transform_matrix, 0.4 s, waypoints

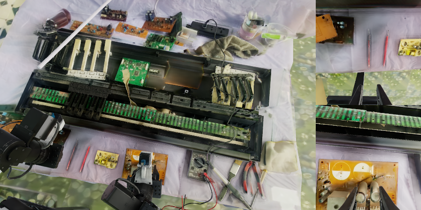R 234 -22 67, 75 4 -66, 11 -99 6, 34. L 196 265 123, 12 1 -99, 3 -100 0, 23. Camera 136 -75 828, 39 10 -92, 24 -97 0
right matrix: 0.652 0.110 0.751 0.234 0.118 -0.992 0.043 -0.022 0.749 0.060 -0.659 0.067; gripper: 0.034
left matrix: 0.992 0.027 0.121 0.196 0.026 -1.000 0.007 0.265 0.121 -0.004 -0.993 0.123; gripper: 0.023

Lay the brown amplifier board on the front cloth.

right matrix: 0.667 0.089 0.740 0.235 0.083 -0.996 0.045 -0.022 0.741 0.032 -0.671 0.049; gripper: 0.000
left matrix: 0.992 0.026 0.121 0.196 0.026 -1.000 0.007 0.265 0.121 -0.004 -0.993 0.122; gripper: 0.024
